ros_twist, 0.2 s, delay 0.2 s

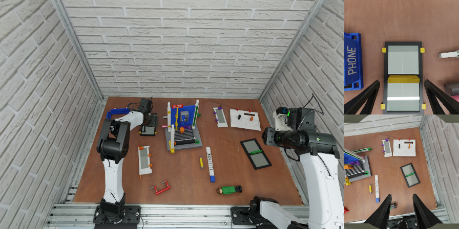R 248 -339 291, 56 -7 -83, -15 -99 -1, 42. L 500 218 36, 48 0 -88, -1 -100 0, 88. Camera -121 68 897, 62 0 -78, 1 -100 1

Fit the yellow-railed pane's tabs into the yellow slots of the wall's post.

right_twist: {linear: {x: 0.000, y: 0.000, z: 0.000}, angular: {x: 0.00, y: 0.00, z: 0.00}}
right_gripper: {position: 0.043}
left_twist: {linear: {x: 0.008, y: 0.001, z: -0.025}, angular: {x: 0.00, y: 0.00, z: 0.00}}
left_gripper: {position: 0.088}
